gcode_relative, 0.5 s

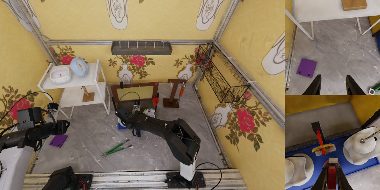R 340 -41 93, 62 -13 -77, -19 -98 2, 18. L 236 345 215, 62 0 -78, 2 -100 1, 44. Camera -63 -63 801, 65 -2 -76, -2 -100 1

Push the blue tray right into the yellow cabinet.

T1 G91 G1 X0.8 Y0.7 Z0.5 A0.0 B-0.1 C0.1 S43.7
